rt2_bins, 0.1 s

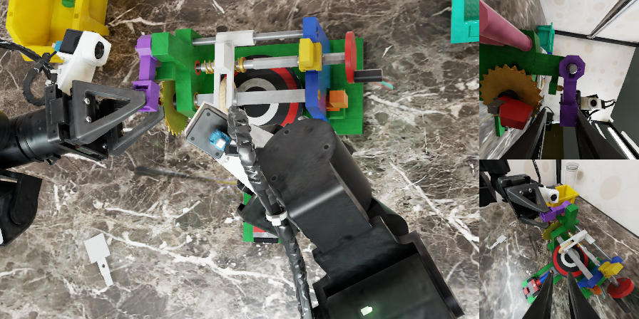R 351 -30 177, 46 68 -58, 83 -56 0, 22. L 392 102 161, 23 -97 -6, 14 -3 99, 40. Camera 299 -189 692, 7 32 -95, 3 -95 -32

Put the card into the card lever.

0 128 128 128 128 128 128 195 128 128 128 128 128 128 143
